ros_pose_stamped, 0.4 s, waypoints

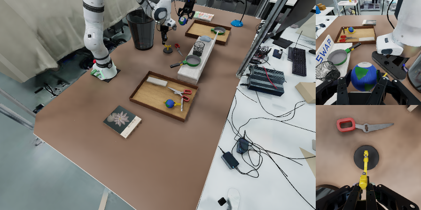R 270 -28 103, -2 -2 -100, 68 -73 0, 9. L 395 70 279, 1 -77 -64, -100 -1 0, 63. Camera 839 -1129 866, -29 49 -82, 87 49 -1
right_pose: {position: {x: 0.2704, y: -0.0284, z: 0.1035}, orientation: {x: 0.930, y: 0.367, z: -0.011, w: 0.005}}
right_gripper: {position: 0.0092}
left_pose: {position: {x: 0.3950, y: 0.0696, z: 0.2792}, orientation: {x: 0.644, y: -0.637, z: 0.303, w: 0.298}}
left_gripper: {position: 0.0626}

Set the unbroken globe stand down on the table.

right_pose: {position: {x: 0.2694, y: -0.0289, z: 0.0906}, orientation: {x: 0.931, y: 0.366, z: -0.009, w: 0.004}}
right_gripper: {position: 0.0001}
left_pose: {position: {x: 0.3950, y: 0.0695, z: 0.2791}, orientation: {x: 0.644, y: -0.637, z: 0.303, w: 0.297}}
left_gripper: {position: 0.0229}
